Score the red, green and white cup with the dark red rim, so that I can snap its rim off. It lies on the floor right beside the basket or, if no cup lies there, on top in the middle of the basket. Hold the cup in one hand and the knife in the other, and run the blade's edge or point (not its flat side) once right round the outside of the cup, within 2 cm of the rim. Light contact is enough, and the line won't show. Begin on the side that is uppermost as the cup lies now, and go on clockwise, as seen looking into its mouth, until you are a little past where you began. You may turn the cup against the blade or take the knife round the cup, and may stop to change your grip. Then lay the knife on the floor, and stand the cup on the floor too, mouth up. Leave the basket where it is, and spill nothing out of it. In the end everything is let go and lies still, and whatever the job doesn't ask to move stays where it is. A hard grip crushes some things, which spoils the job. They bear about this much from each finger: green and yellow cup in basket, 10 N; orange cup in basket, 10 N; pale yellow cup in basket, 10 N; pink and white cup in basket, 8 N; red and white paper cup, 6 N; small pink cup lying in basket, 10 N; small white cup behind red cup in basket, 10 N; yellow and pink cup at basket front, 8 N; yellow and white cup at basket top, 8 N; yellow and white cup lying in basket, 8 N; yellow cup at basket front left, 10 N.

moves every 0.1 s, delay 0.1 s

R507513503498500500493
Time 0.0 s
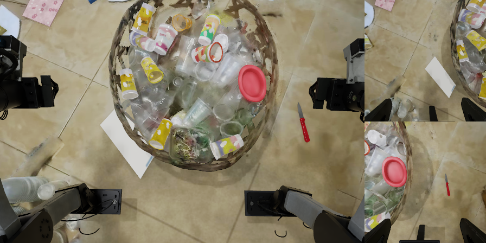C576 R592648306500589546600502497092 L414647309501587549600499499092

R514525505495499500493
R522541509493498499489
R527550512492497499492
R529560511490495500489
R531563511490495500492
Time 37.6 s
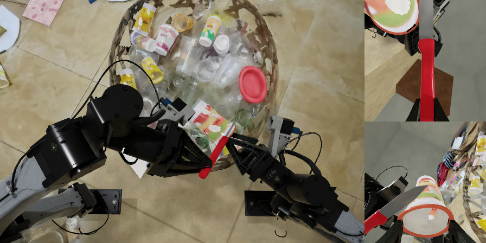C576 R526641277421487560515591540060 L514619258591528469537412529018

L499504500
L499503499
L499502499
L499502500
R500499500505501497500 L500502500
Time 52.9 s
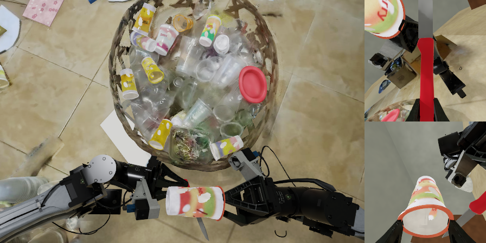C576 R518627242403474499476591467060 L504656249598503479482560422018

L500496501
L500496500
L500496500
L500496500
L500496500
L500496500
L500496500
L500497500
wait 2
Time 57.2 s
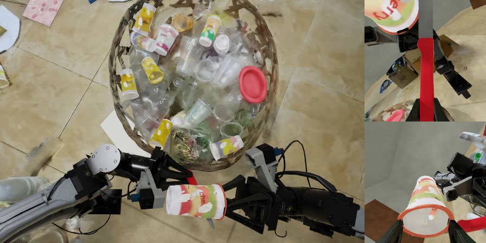C576 R518626243404474500477585547060 L507654254598503480482560422018

R499503498548512500500
R499503498547512500500
R499503499547512500500 L500499500
R499503499547512500500
R499503499547512500500
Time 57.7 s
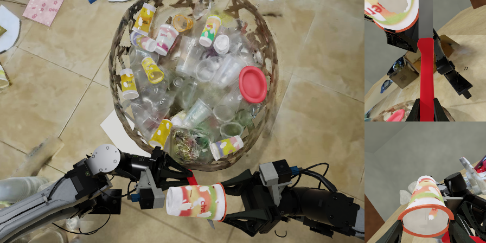C576 R518626243404473500487547588060 L507654254598502480483560422018

R498504499548512499500
R498504499547512499500
R498504498547512499500
R498504499547512499500 L499499500
R499503499547512500500 L499499501
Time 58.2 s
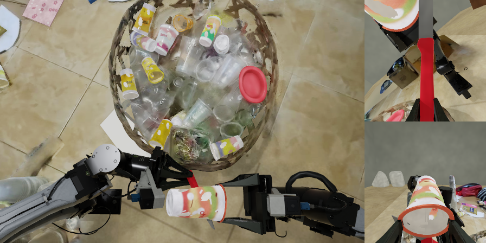C576 R518626243404473500502493600060 L507654254598502480482560422018

R499503499547512500500
R499503499547512500500
R498504499547512499500
R498504499547512499500 L500499500
R498504499547512499500
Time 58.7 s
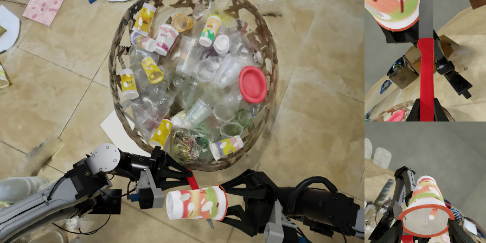C576 R518626243404473500517441579060 L507654254598502479482560422018

R499503499546512500500 L501499500
R498504499546512500500
R498504499546512499500 L501499500
R498505499547512499500 L502500500
R498504499546512499500 L502500500
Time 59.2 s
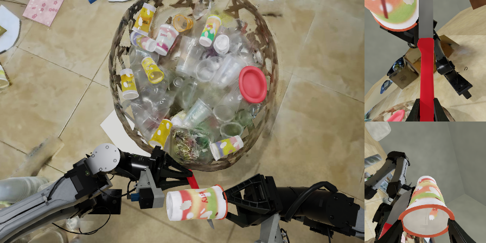C576 R518626243404473501526409533060 L507653254598502480482560422018

R498504498546511499500 L502501500
R498505498546511499500 L502501500
R498505498544511499500 L502500499
R498505498542510499500 L502500499
R498505498534508499500 L502500499
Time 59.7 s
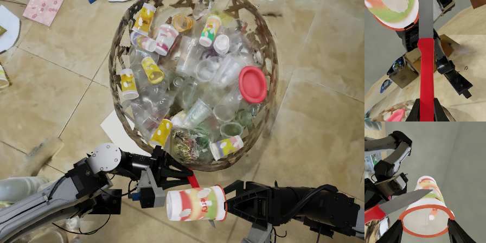C576 R518625243404472501527406478060 L507654255598503480482560422018

R498506498528506498500
R498506498519504498500
R498506498512502498500
R498506498506500498500
R498506498504499498500
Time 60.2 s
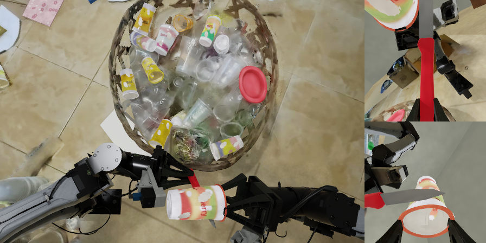C576 R518625243404472501524416452060 L508654255598503480483560422018

R498506498502499498500
R498506497502498498500
R498506497
R498505497
R498505498
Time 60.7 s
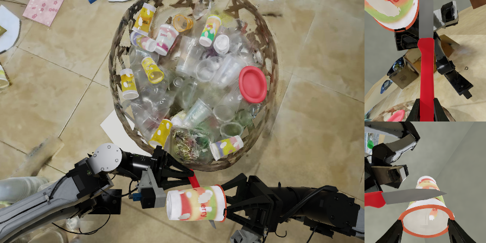C576 R518625242404472500524417449060 L508654254598502480482561422018

R498505499
R498505499
R498504499
R498504500
R498504500
R498504500
R498504500
R498504500
R498504500
R498503501
R498503501
R498504500
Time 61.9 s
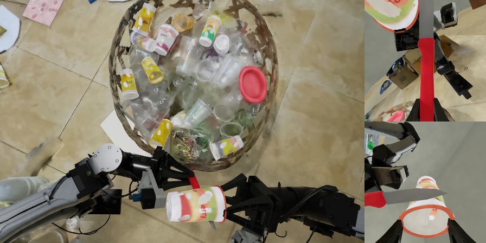C576 R518626242404473499524417449060 L508654254598502479482560422018

R499503500
R499503500
R499502500
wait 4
L499502498
L498505495
L495509490
L491513487
R512491510495503501500 L484512486495496503490
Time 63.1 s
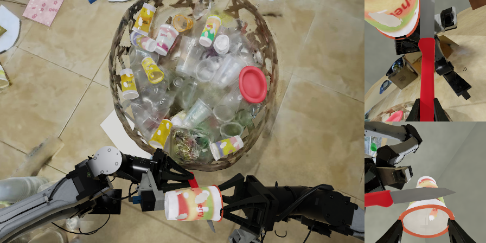C576 R517628242403475499522416450060 L507654252598502480483560422018

R524484520489507502500 L479511486491494506490
R534477533483513502500 L470510495485488508490
R540466538481517504500 L464514501482485509490
R542460542481523506500 L459521512479481510490
R541463541481525505500 L457524521479478510490
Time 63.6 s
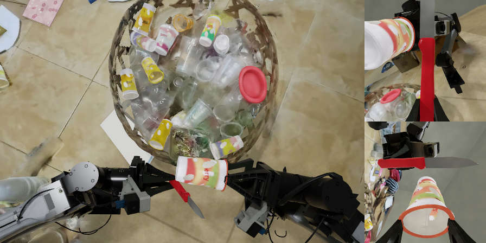C576 R524634258403489521504405468060 L495654253600507500497543410018

R542472543482527503500 L456525530480475509490
R543477548483529502500 L457525533482474509490
R546482546485530502500 L457521532485474507490
R549484544488531501500 L458518530487475506490
R555488542489532499500 L459519529488476506490
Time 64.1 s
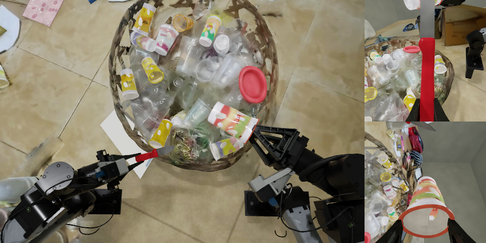C576 R540636280419509558494400507060 L474665270587525542539516409018

R560491542490533497500 L460520529488477507490
R566496539491533495500 L459522528487478506490
R570500536491532493500 L459523530486480506490
R573506532491530491500 L456528531485481505490
R576510529490529489500 L455529532485483504490
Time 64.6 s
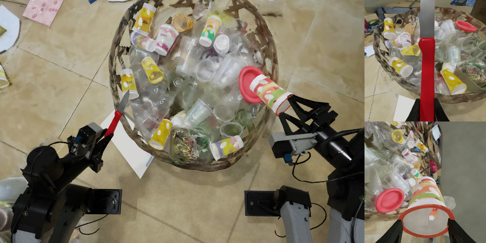C576 R565647298449534579504409542060 L450673288551544574581503442018

R577517524487527487500 L454532530485486503490
R578521521486526485500 L454532530486489502490
R576528517484523484500 L454535528488491501490
R575533514482522485500 L454538526488493501490
R572538511480520485500 L457546522487494500490
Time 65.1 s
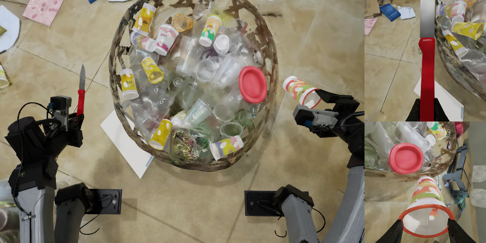C576 R591667307472562574519428567060 L422688304518564575598495480018

R571541511479518485500 L457552519487495500490
R567546510478516485500 L462560516486495500490
R565549510478515485500 L467565514485496500490
R560552511478515484500 L476572511484497500490
R557554511477515484500 L481576509483497500490
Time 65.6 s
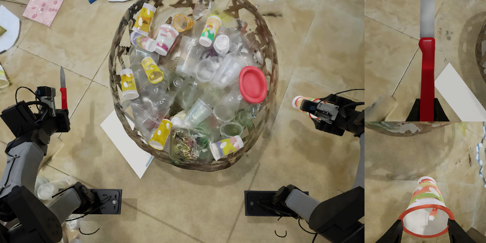C576 R608697309483587547530459586060 L400713314502579562600494503018

R550557511477516485500 L490580506483496499490
R545559513477515485500 L496583504482495499490
R538557513478515485500 L504581500482495498490
R536555514479515485500 L511579498483495497490
R533543515483513485500 L514567496486496496490
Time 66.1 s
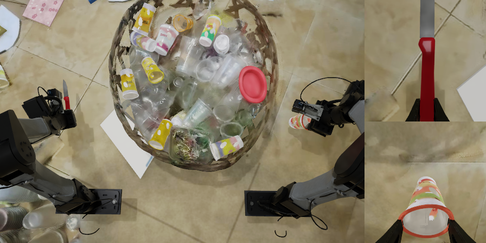C576 R616730307489599510542495591060 L390746318491590542598500522018

R531534516487511485500 L514557493488496495490
R530520519495508485500 L515541493492500495490
R528511520501505486500 L516531494496504495490
R527504520504503487500 L518523495497507495490
R525502520504501488500 L520521493497509495490
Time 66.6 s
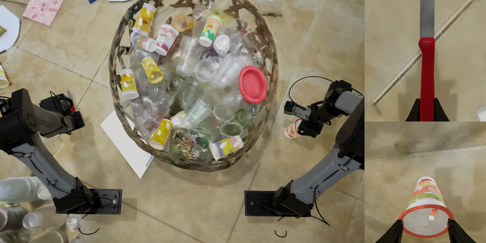C576 R618746306493599492550510586060 L389763318486594531594503534018

R523500518504501489500 L521518493497510495490
R522499518504500489500 L521517493497510494490
R522497518504500489500 L521515493497510494490
R522498518504500490500 L521514493497510494490
R521498517504500490500 L521512493497510494490
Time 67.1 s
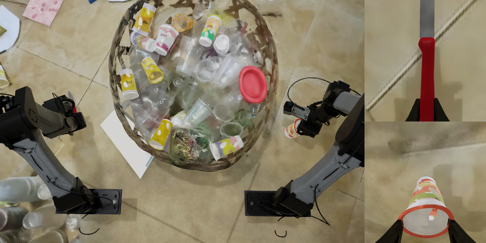C576 R619749307494600492551510586060 L389767318485594531594503535018

R521499517504500490500 L521511493497510494490
R521499517504500490500 L521510493498511494490
R521499517504500490500 L521510493498511494490
R521499517504500490500 L522510492497511494490
R521499517504500490500 L522510491497511494490
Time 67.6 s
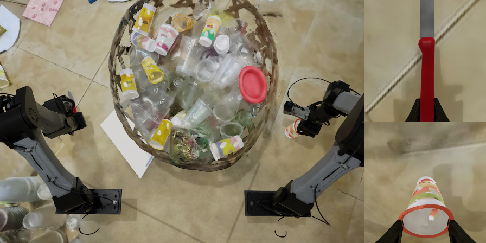C576 R619749307494600492551509586060 L389768318485594531594503535018

R521499516504500490500 L520508492497510494490
R521499516503500490500 L516505493498508495490
R521499516503500490500 L512504493498505496490
R521499516503500490500 L508503494498503497490
R521499516503500490500 L505502496
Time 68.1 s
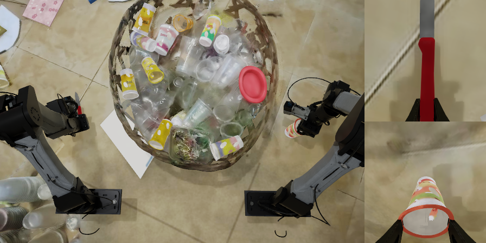C576 R619749307495600493551509586060 L393770317491595531596501527018

R521499516503500490500 L503501497
R521499516503500490500 L503501497
R521499516503500490500 L502501498
R521499516503500490500 L502501498
R519499515503500491500 L502501499
R518499513503500492500 L501501498
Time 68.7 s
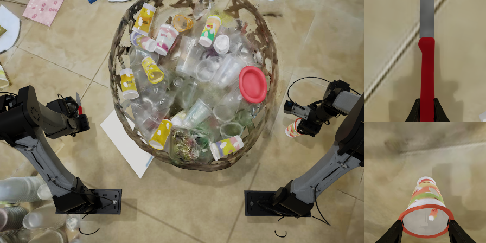C576 R619749308496600493551508586060 L393770317492595530596500526018

R518499513503500492500 L501500499
R518499513503500492500
R517499513503500492500
R517498513503500492500
R517498512503500492500
R517498512503500493500
R517498512503500493500
R517498512503500493500
R517498512503500492500
R517498512502500492500
R517498512502500493500
R517498512502500493500
R516498511502500493500
R516498511502500493500
R516498511502500493500
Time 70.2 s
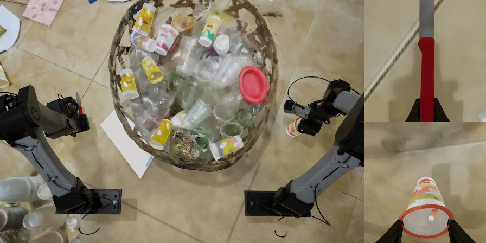C576 R620749309496600494551507586060 L393770317492595530596500526018

R516498511502500493500
R513498508502500494500
R512498507502500494500
R512498507502500495500
R508498504501500496500
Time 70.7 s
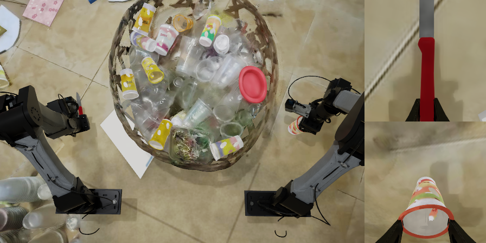C576 R622749310500600495551504586060 L393770317492595530597500526018

R506498502
R504498501
R502498501
R501498501
R501498501
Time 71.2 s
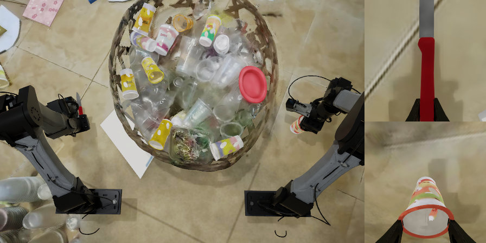C576 R624749311503600496551502586060 L393770317492595530597500526018

R500498501
R500498501
R500498501
R500498501500500501528 L499500500501500500527
R499498501500500501528 L499500500501500500527
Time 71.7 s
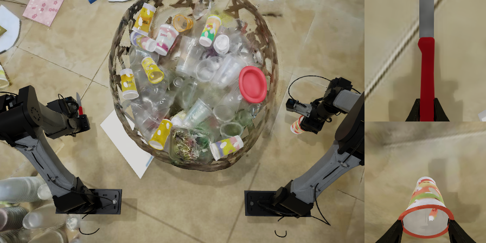C576 R624749311503600495551502586067 L394770317493595530597499526021

R499499501500500500513 L499499502501500501520
L496498508503500502500
L495498508503500502500
L495498508503500502500
R499494499 L496492506
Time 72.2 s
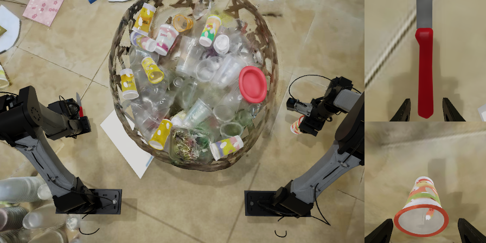C576 R624749312504600496551501586087 L395771315494596528597499526043

R500488499 L497487505
R500471500 L497471505
R502455504 L496454506
R506441510505500498500 L495443508503500502500
R508437514507500497500 L496442507504500502500
